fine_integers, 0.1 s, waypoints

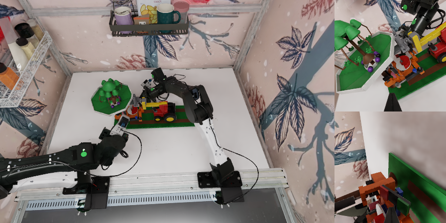R 425 84 79, -14 86 -49, 3 -49 -87, 0. L 204 138 213, 95 -11 -29, -25 -84 -48, 0. Camera -193 -48 893, 55 -3 -83, -4 -100 0
42483,8409,7947,-20796,-1164,1261,0,20427,13796,21335,-22259,7436,-17031,0

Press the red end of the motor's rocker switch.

42833,8529,9579,-20467,-1450,901,26,20419,13878,21315,-22342,7568,-16932,0
